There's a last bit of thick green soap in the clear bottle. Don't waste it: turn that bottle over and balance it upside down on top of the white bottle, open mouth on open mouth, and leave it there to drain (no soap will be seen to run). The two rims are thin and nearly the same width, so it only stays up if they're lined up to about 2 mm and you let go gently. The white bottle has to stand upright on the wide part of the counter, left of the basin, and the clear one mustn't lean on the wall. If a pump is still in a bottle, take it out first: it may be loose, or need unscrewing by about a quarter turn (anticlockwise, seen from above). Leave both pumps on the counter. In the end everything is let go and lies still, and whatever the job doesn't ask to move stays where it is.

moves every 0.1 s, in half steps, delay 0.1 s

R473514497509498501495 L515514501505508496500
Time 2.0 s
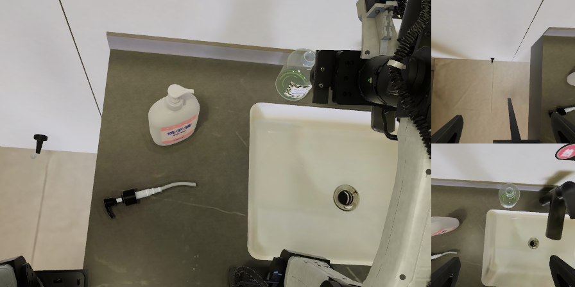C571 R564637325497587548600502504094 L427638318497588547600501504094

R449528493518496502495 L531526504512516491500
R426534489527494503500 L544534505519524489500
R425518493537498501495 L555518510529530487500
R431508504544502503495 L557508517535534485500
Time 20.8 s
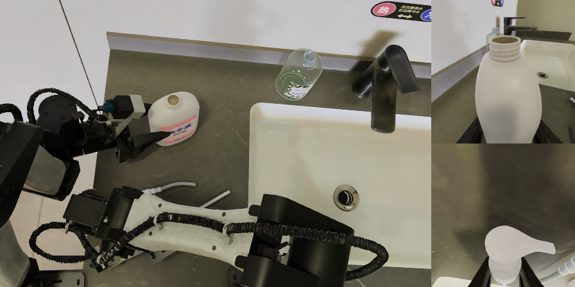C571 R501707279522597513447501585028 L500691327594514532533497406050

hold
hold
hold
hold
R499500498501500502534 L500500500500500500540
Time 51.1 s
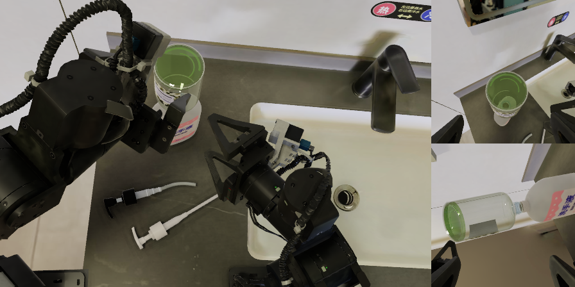C571 R517657308435521573503597475094 L497631318547550573584500446093

L501504502
hold
hold
hold
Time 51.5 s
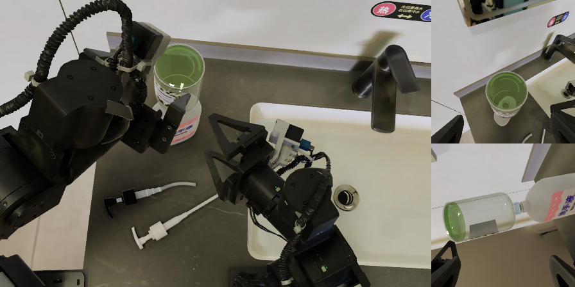C571 R517658308435521573503597475094 L497631318547550573584500446093

hold
hold
L503504501
L503504501
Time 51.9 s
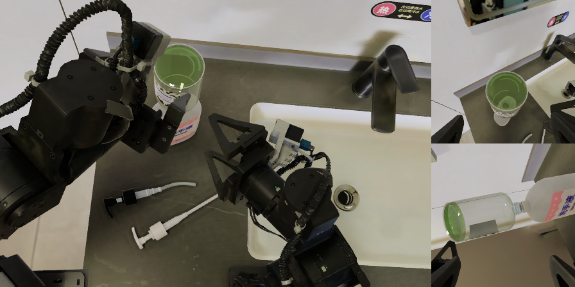C571 R517658308435521573503597475094 L497631318547550573584500446093

hold
hold
hold
hold
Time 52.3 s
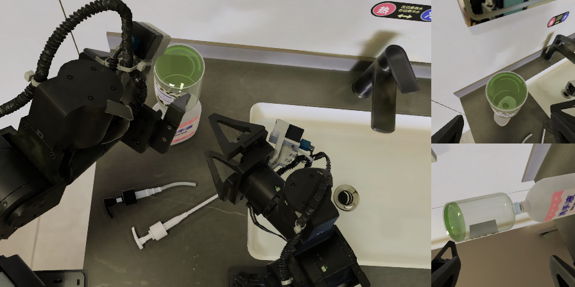C571 R517657308435521573503597475094 L497631318547550573584500446093

done
